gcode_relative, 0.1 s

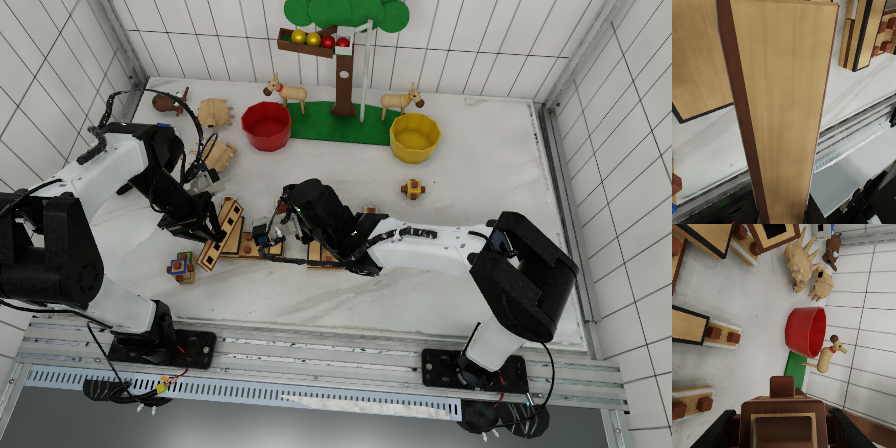R 279 72 150, 67 54 -52, 46 25 85, 53. L 194 219 131, -22 -50 -84, -3 -86 51, 22. Camera -147 -41 847, 48 3 -88, 7 -100 1

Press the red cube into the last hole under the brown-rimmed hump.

T1 G91 G1 X-7.0 Y4.4 Z2.2 A-1.4 B-2.0 C2.8 S12.1
T2 G91 G1 X8.6 Y-7.4 Z-2.9 A0.0 B0.1 C0.2 S0.0
